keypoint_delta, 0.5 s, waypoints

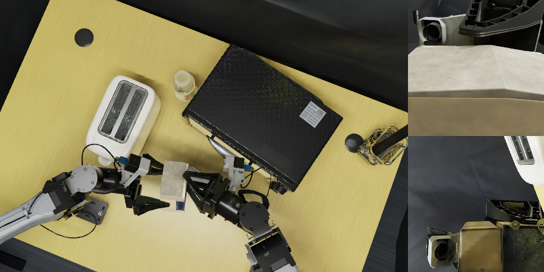R -36 898 -20, -84 20 51, -5 90 -44, 43. L -86 934 -38, 99 2 -13, -10 -49 -87, 83. Camera 1216, 0 100 9, 100 0 0

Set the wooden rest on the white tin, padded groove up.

R500496502499495500499503497 L500498500505520539495480468
